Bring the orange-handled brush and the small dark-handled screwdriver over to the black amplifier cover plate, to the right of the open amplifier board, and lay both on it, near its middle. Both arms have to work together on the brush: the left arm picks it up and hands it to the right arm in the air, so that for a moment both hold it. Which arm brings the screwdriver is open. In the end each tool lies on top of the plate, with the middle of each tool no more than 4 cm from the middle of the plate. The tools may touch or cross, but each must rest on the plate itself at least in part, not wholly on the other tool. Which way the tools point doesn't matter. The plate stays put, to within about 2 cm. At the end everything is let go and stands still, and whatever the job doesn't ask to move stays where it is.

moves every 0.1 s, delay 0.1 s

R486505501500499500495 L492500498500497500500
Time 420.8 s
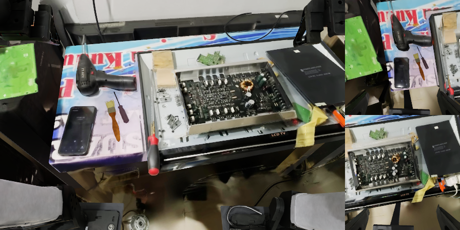C554 R568564337500588548600500500092 L430566340500589546600499501092

R472510502500497500495 L484500497500494500500
R469510502 L482500496500493500500
R469507501501500500494 L482500496500493500500
R468506501502501499494 L482500496500492500500
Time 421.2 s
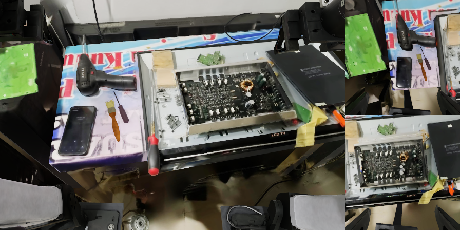C554 R559569337496589545600501507086 L426566339498589546600499506092

R465509502502501499500 L480500495500492500500
R477505501502503500500 L485500496500494500500
R478505501502504500494 L491500498500497500500
R473506502503502500494 L496500499
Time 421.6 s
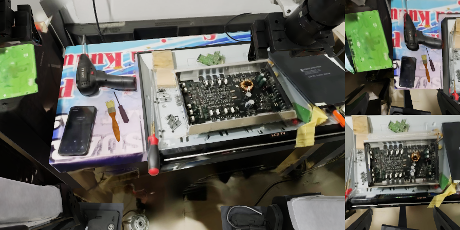C554 R547573338494590544599501511081 L422566338494589545599499513092

R465509502502501500500 L497500499
R477506502 L498500500
R478506504501503500494 L498500500
R473510506501502499494 L498500499
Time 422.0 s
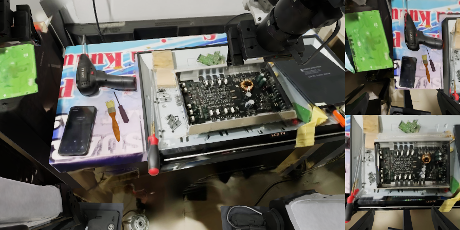C554 R537576338493589545599500515075 L421566338494589545599499514092

R464515506500500499500 L498500499
R476511505 L498500500
R476510505501503500494 L498500500
R472510506502502500494 L498500499
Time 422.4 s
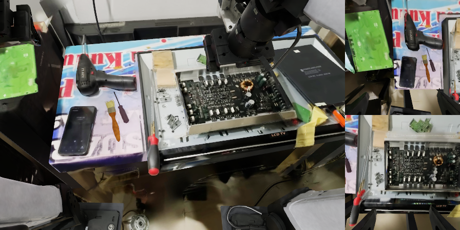C554 R526580339492590543598500519070 L421566338494589545599499514092

R464514505501500500500 L498500499
R476512505 L498500500
R475511505500502500494 L498500500
R470510506501501500494 L498500499
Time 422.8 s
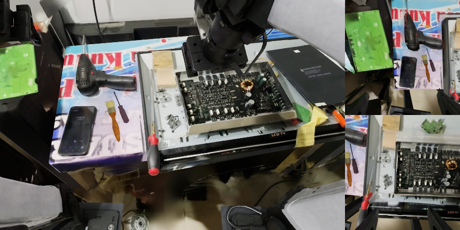C554 R515584339490590542598500522064 L421566338494589545599499514092

R462512506501499500500 L498500500
R473506507 L498500500
R472503508503501501493 L498500499
R467501510504501502493 L498500499
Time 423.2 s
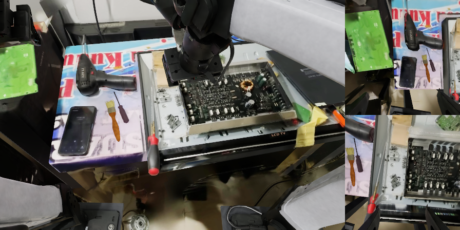C554 R506591339491592539597499526059 L421566338494589545599499514092

R458504510504499502500 L498500500
R470502509503500502500 L498500500
R471502509503500502494 L498500499
R467503511504500503494 L498500499
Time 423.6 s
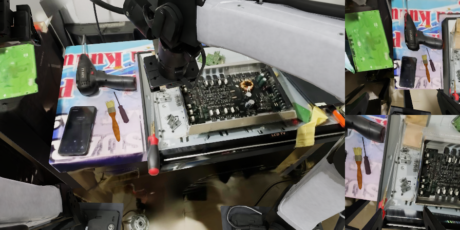C554 R495596340490592538596498529053 L421566338494589545599499514092

R459508510504498503500 L498500500
R470506508503499502500 L498500500
R472508508503500502493 L498500499
R468509510504499502493 L498500499
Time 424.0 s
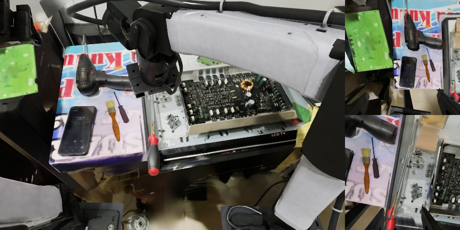C554 R486601341489592537594498533047 L421566338494589545599499514092

R462514509503498502500 L498500500
R472510507 L498500500
R474512507503499502494 L498500499
R472514509503499503494 L498500500
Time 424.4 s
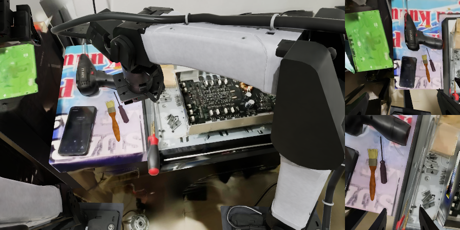C554 R477608341488593536593498536042 L421566338494589545599499514092

R469520508503498502500 L498500500
R476517506 L498500499
R480513505502499502493 L498500499
R483509506503499503493 L498500500
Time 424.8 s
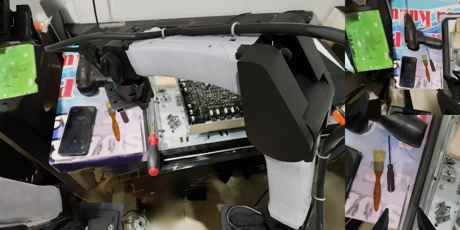C554 R470616342487592536592498539037 L421566338494589545599499514092

R484510506502499502500 L498500500
R488513503 L498500500
R489512502501498501500 L498500500
R489508502 L498500499
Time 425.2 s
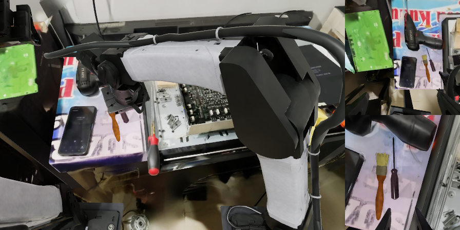C554 R467621344485592537592499540030 L421566338494589545599499514092

R491508500 L498500499
R493512498
R493513498499498499500
R494513498
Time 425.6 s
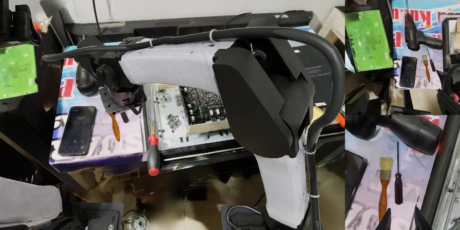C554 R464622344483591538591500541030 L421566338494589545599499514092

R494509499
R495506499
R495504499
R495503499
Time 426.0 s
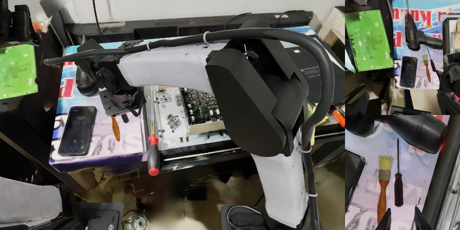C554 R464624344484591537591500541030 L421566338494589545599500514092

R495504498
R496504498
R496504499
R496504498
R496504499
R496504498
R496504498
R496504498
R496504498
R496504498
R497504498
R498503499
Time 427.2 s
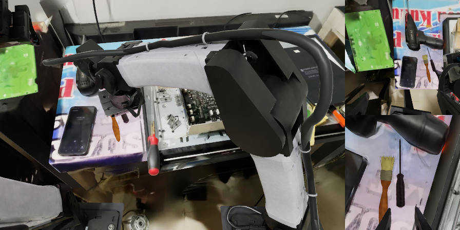C554 R463624344483591537591500541030 L421566338494589545599500514092

hold
hold
hold
hold
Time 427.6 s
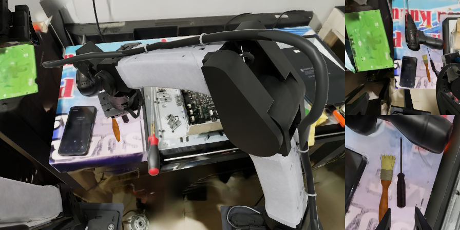C554 R463625344483592537591500542030 L421566338494589545599499514092

R499510500
R499520499
R501529497
R503533496
R502526497
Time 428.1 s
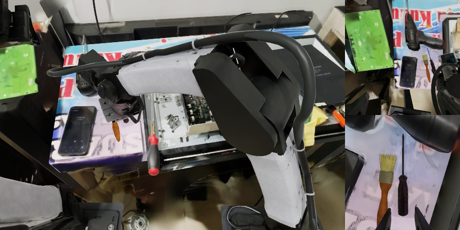C554 R462630344482591538591501542030 L421566338494589545599499514092

R502519498
R502512499
R502510499
R504510498
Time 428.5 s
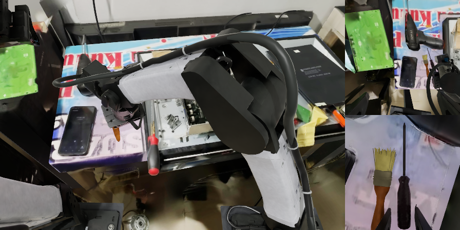C554 R462636344482591538591501542030 L421566338494589545599499514092

R505511497
R505511497498500498470
R505511497498500497470
R505511496498500497485
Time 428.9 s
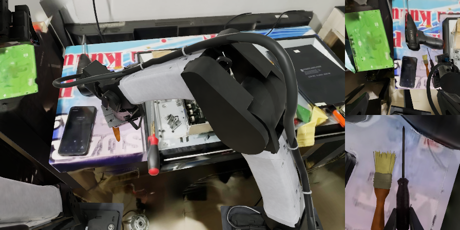C554 R461636345481590539591500542016 L421566338494589545599499514092

R505511496498500498485
R505510496497500498485
R505496495497500498490
R505482495497500497490
R503466497
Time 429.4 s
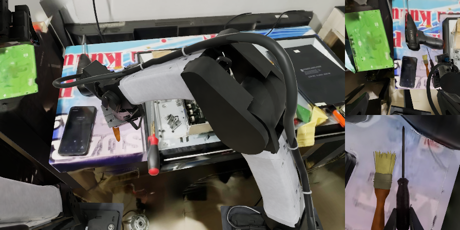C554 R462636344482591538591500542016 L421566338494589545599499514092

R499453500
R493441504503500505490
R490445507505500507490
R496440509505501508490
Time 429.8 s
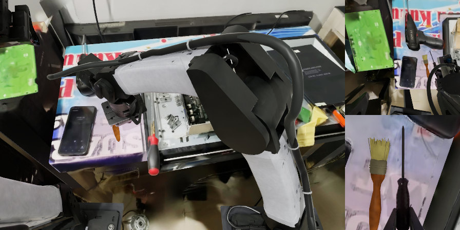C554 R465631342489594533590496543016 L421566338494589545599499514092

R504438508505501507490
R509433509505501507490
R505441510505501507490
R517451515505502507490
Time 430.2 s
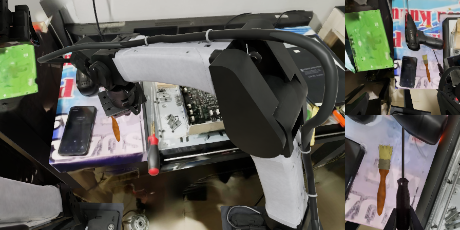C554 R466620341488594532590496544016 L421566338494589545599499514092

R530462515504502506490
R543467514503503504490
R534473510503502503490
R533478508503501503490
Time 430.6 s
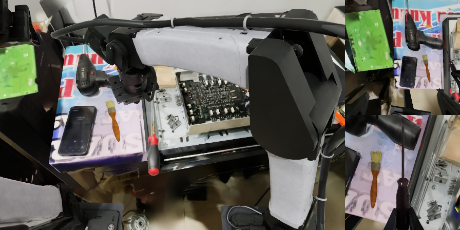C554 R475612345486593534591498541016 L421566338494589545599499514092

R537484507502500503490
R545484509502501503490
R534482509503501503490
R533481508503501503490
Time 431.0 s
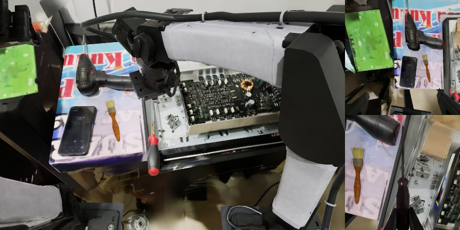C554 R486612347487593534592498540016 L421566338494589545599499514092

R536484507502500503490
R545485509502501503490
R534484508503501503490
R532483507503500503490
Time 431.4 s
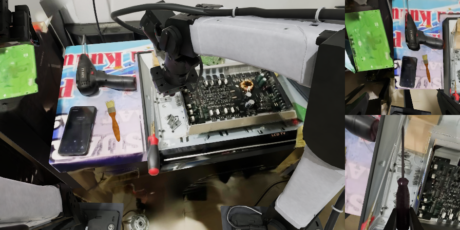C554 R498611350488594533593499538016 L421566338494589545599499514092

R534485506503500503490
R543486508503500502490
R533485507503500502490
R532485506503499502490
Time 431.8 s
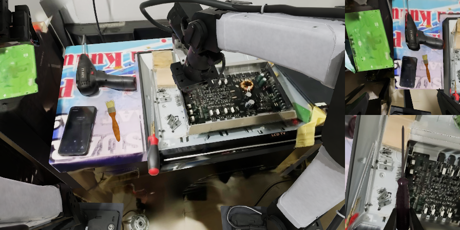C554 R510611352488594533593499536016 L421566338494589545599499514092

R535487505503499502490
R543487506503500502490
R533486505503500502490
R532486504503499502490
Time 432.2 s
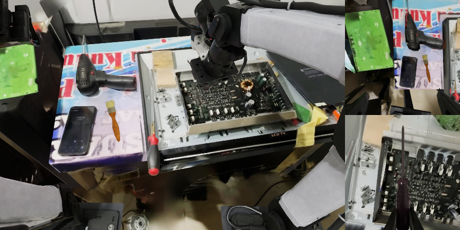C554 R522610354488594533594499535016 L421566338494589545599499514092

R535487504503499502490
R543488504
R532488502
R531488501502499501490
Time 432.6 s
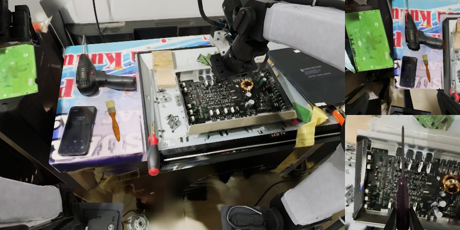C554 R532610357488594533594500534016 L421566338494589545599499514092

R534488502
R543488505
R531487505503499501490
R530486506503499502490
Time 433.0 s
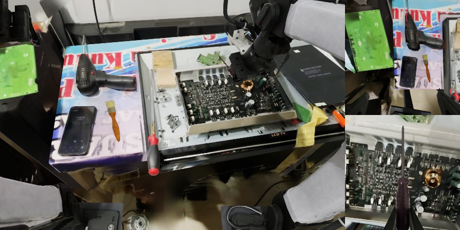C554 R545610358489594532595500532016 L421566338494589545599499514092

R533486508503499502490
R542486512503500501490
R531488510503499501490
R530488510503498501490 L507510500500499500493
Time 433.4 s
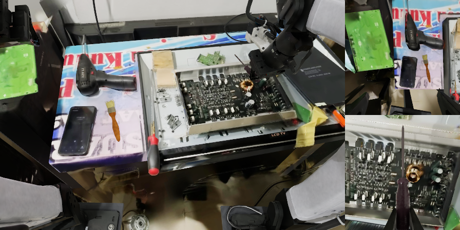C554 R555609359489594532595501531016 L421566338494589545599499514092

R533488510503499501490 L515519499499498500493
R542487512503500501490 L520524499500497500500
R532488509503499501490 L515517500500496501500
R531488510503499501490 L515520499500494501491
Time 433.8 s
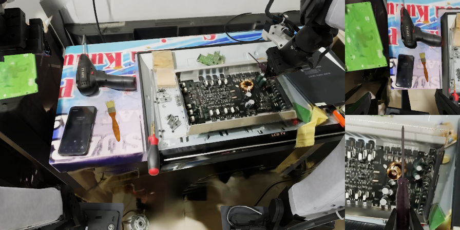C554 R568609362489594531595501530016 L426573337496590544599498513086

R534488510503499501490 L518525501500494502491
R542488512503500500490 L523531499499493501500
R533489509503500500490 L515522499500493501500
R532488509504499500490 L514523499500492502491
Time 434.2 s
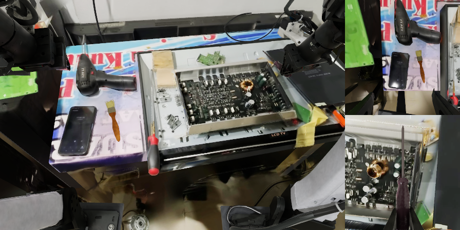C554 R579609364489595530596502529016 L433582336495591542599498515077

R535488509503499501490 L516526500501493502491
R544488510503500500490 L520532499500493502495
R534490508503500500490 L513523499500493502500
R533491508504500500490 L513523500501492502491
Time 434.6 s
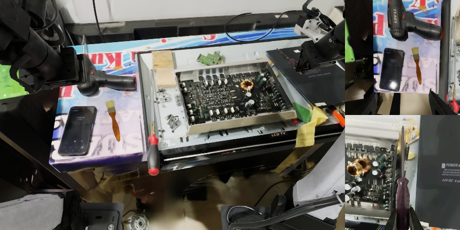C554 R591609366489595530596502528016 L440592336494591541598499518068

R535491509503500500490 L515526501502492502491
R544493510503501500490 L518533500501492502500
R535494507 L512524500500493502500
R534496507503500500490 L511524500501492502491
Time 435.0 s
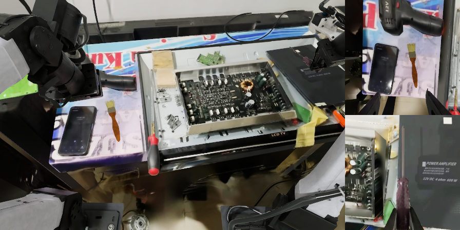C554 R602610369490595530596502527016 L446602335492591540598499521060

R535496508503500500490 L513529502501493502491
R540498509503501500490 L515536500499493502495
R534499505 L511529500499493502500
R528500504 L509525500500494502491
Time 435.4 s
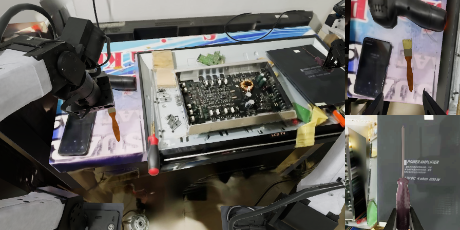C554 R612612371490595530596502527016 L450610335491591540597499525051

R523499504503500500490 L507521501501494502492
R521499504503500500490 L506521501500495503500
R519499503503501501490 L505518501500496503500
R516498502503501501490 L504514502501496503500
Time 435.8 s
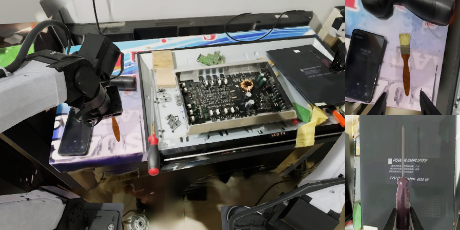C554 R620616373490595530596501526016 L454618334490592538596499529043

R514496502503501501490 L503511501501497503500
R512495501 L503510502501497503500
R512495502503501500490 L503510502501498503500
R512496501 L503511502500498502500
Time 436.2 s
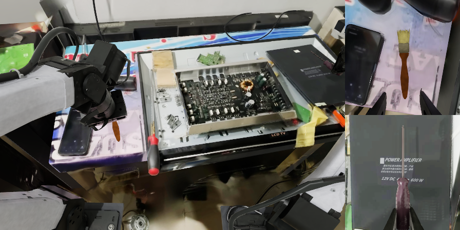C554 R623618373490595530596502526016 L455622334489592538595499530043

R513496501 L503511501500498502500
R511494500 L502508501501498503500
R509493500 L501505501501499503500
R506491500 L500503502501499503500
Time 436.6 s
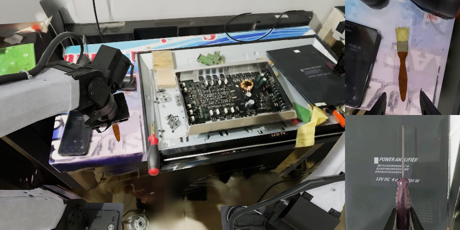C554 R625619374491595530596501526016 L456624334489592537595499531043

R506491500 L500502502501499503500
R505492499 L500502502501499503500
R505492499 L500502502501499503500
R505492499 L500502502
R505492499 L500502503
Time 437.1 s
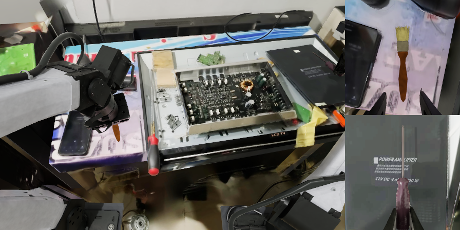C554 R625619374491595530596501527016 L456625334488592537595499532043

R505492499 L500501503
R505492499
R505492499
R505492500
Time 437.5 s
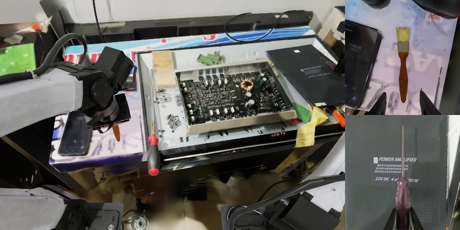C554 R626619374490595530596501526016 L456625334486592537595501532043

R503494501
R501497501
hold
hold
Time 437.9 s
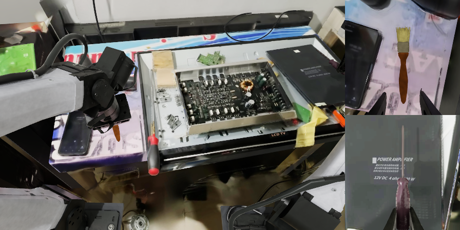C554 R627617374491594532597501525016 L456625334486592537595501532043

hold
R499508499 L500510501
R499516499 L501521501
R498523497 L499530496
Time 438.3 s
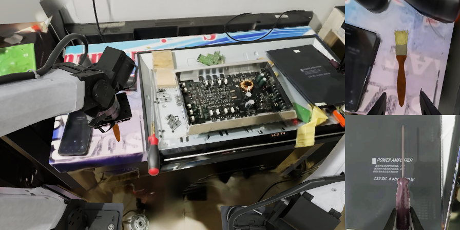C554 R627618374491594533597501526016 L457626336486591540595500532043

R497522495 L498532493497500501500
R498516495 L498526494
R498511496 L498521495
R498507496 L498515495
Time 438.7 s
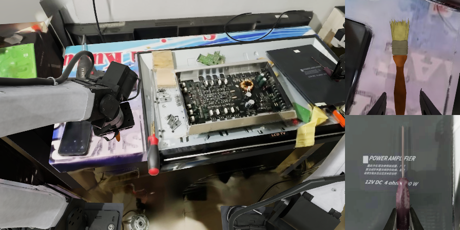C554 R627626374490594532597502526016 L457635336486591539595500532043

R498504497 L499511496
R498502497 L499508496
R498502496 L498507495
R498501495499500500516 L498507494497500500460
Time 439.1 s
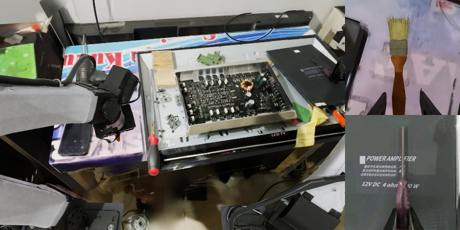C554 R627627374490594533597502526016 L457637336486591540595500532043

R498501495498500500516 L498507493497500501460
R498501495498500499513 L497507493497500501483
R498501495 L497507493497500501485
R498501496 L497507493497500501485
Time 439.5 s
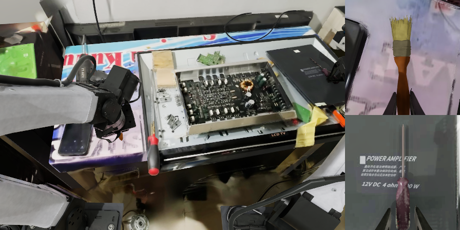C554 R627627374489594533597502526030 L457637337486590541594500533016

R498501495 L497507492497500501485
R499485494502500500500 L497493492497500501490
R499470492505500501500 L497479493497500501490
R491453491508501506500 L499456496
R484437493512503509500 L504437504502501497490
